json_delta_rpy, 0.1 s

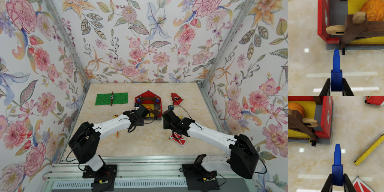R 277 -133 116, 61 4 -79, 3 -100 -3, 16. L 300 87 98, 52 0 -86, -4 -100 -2, 15. Camera -130 47 872, 65 -2 -76, -1 -100 1

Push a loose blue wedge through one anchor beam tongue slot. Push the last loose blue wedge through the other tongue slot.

{"right": {"position": {"x": 1.3, "y": 2.2, "z": 0.7}, "rotation": {"roll": 0.1, "pitch": 0.0, "yaw": -0.2}, "grip": 0.00}, "left": {"position": {"x": 0.3, "y": 0.1, "z": -0.2}, "rotation": {"roll": -0.1, "pitch": 0.2, "yaw": 0.1}, "grip": 0.00}}
